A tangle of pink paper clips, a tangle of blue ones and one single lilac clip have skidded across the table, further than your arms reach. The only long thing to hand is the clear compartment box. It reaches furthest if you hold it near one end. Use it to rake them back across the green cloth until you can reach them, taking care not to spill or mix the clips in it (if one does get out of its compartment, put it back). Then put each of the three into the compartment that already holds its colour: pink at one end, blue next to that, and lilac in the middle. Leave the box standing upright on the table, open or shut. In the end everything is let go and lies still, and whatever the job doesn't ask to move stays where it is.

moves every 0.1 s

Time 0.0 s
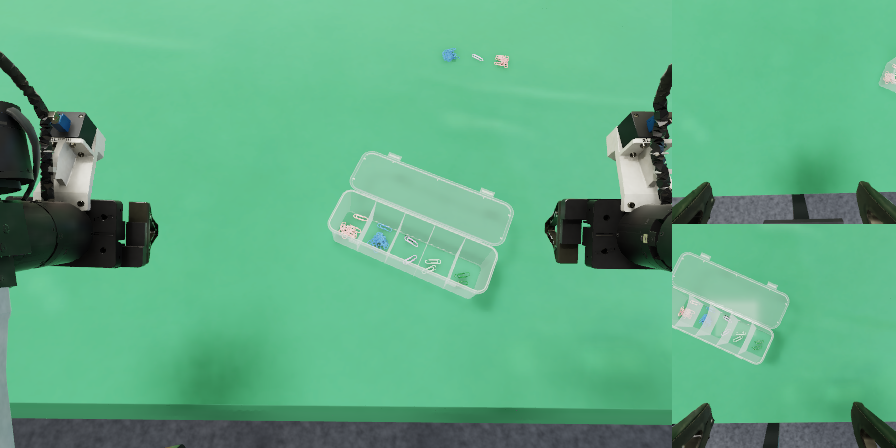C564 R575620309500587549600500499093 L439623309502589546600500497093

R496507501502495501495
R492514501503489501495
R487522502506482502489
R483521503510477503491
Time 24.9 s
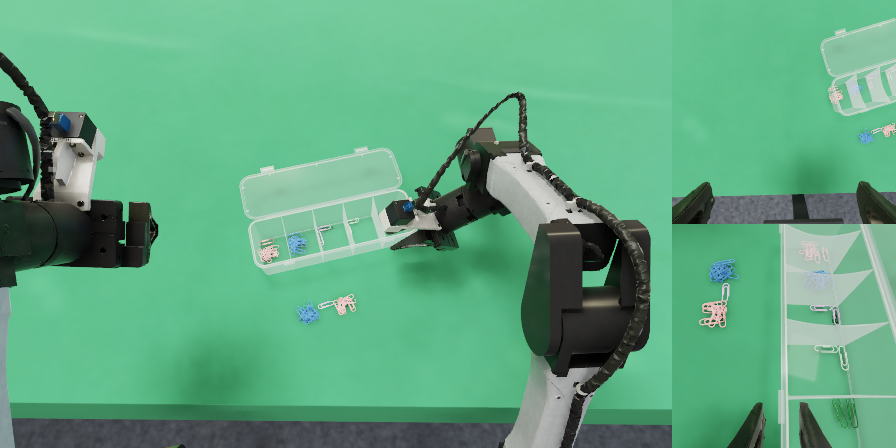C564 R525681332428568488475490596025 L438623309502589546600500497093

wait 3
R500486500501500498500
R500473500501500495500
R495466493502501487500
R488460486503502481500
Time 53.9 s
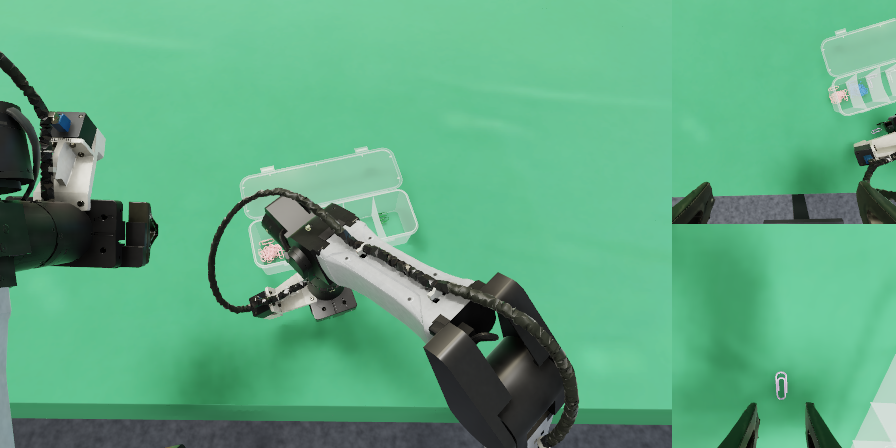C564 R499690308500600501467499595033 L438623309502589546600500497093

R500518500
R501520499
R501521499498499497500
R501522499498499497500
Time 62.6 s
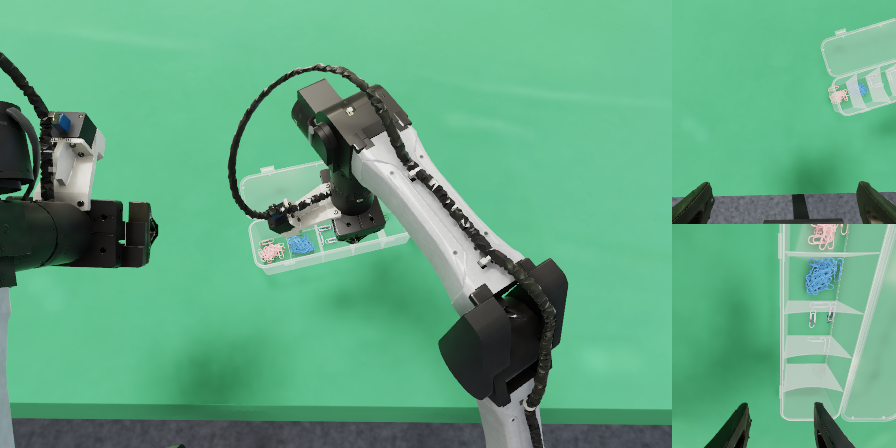C564 R507660328500600502473499596044 L438623309502589546600500497093

R500490500502500502500
R500490500502500502500
R500490500503500502500
R499490501503500502500
R499491501502500502500
R499495501
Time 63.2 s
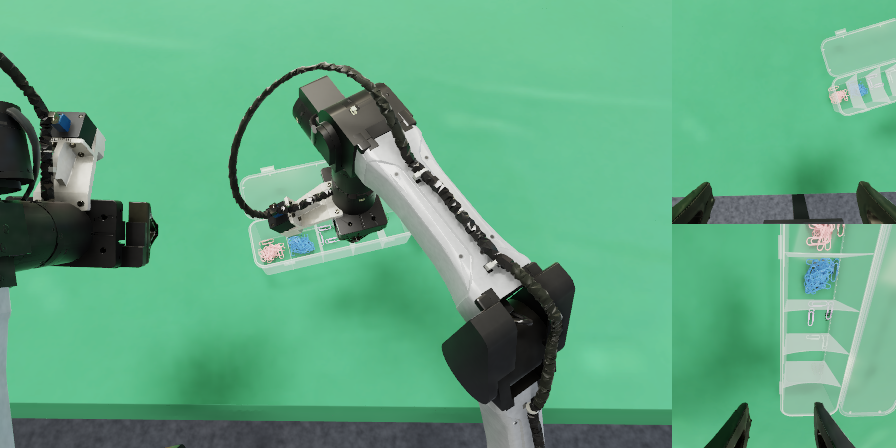C564 R508658327499600503473497596044 L438623309502589546600500497093

R499498501
R499498501
R499498501
R499498501
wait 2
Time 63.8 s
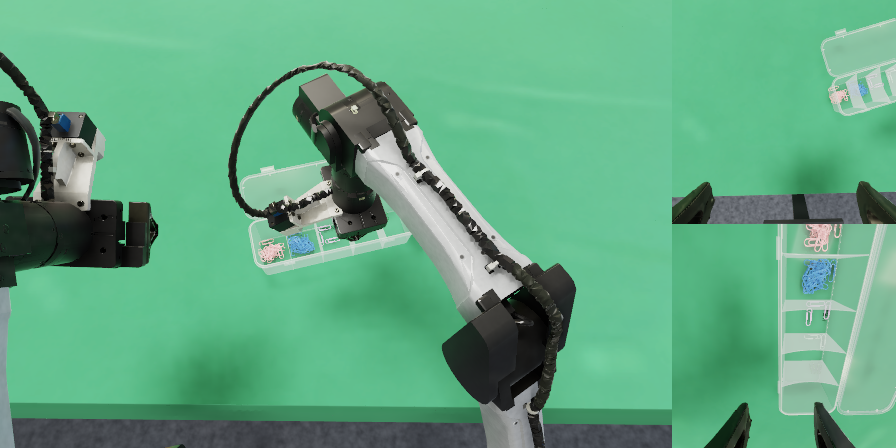C564 R507657328499600504473496596044 L438623309502589546600500497093

hold
hold
hold
hold
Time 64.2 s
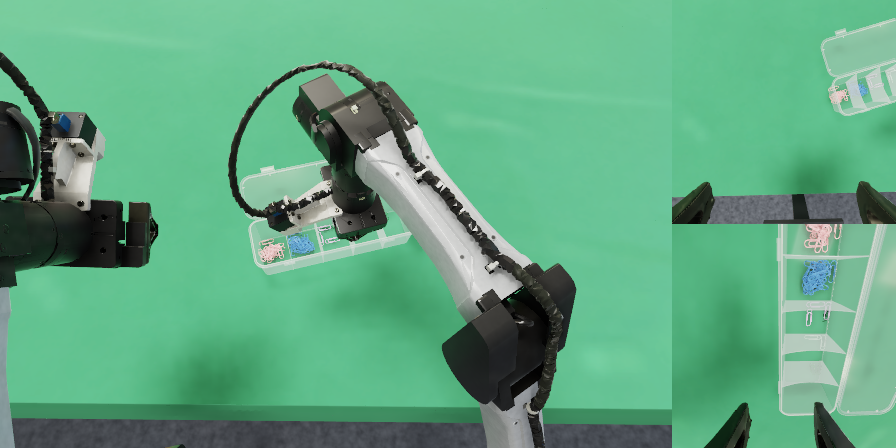C564 R507657327499600503473496596044 L438623309502589546600500497093

hold
hold
hold
hold
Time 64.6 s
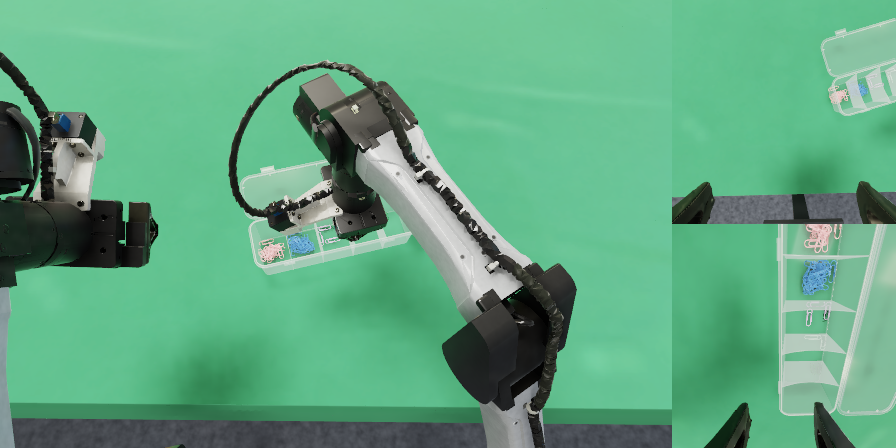C564 R507657327498600503473496596044 L438623309502589546600500497093

hold
hold
hold
hold
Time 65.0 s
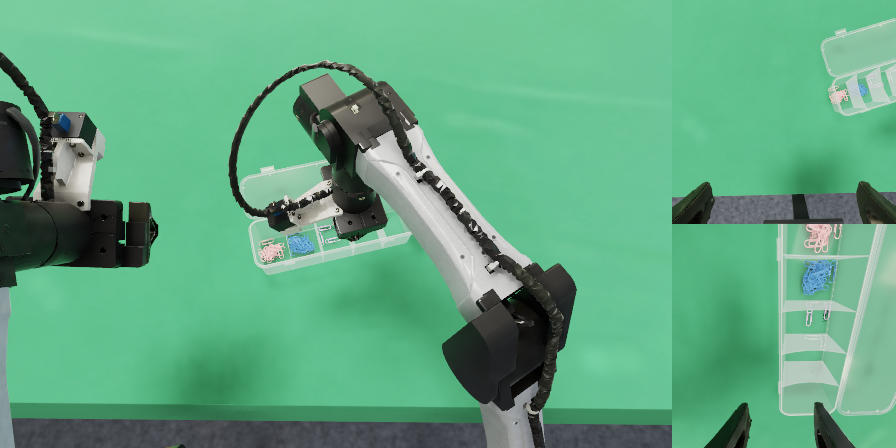C564 R507657327498600503473496596044 L438623309502589546600500497093

done
